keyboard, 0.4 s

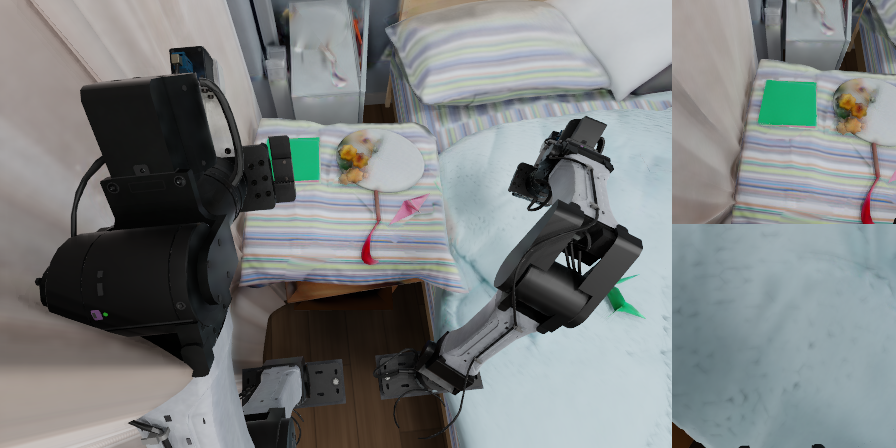R 425 697 368, 20 93 29, 90 -6 -44, 28. L -124 341 229, -7 65 76, 100 0 9, 95. Camera 1008, -1 92 39, 100 2 0

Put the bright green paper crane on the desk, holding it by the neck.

R> d94 f32 s45 k2 e20 l5
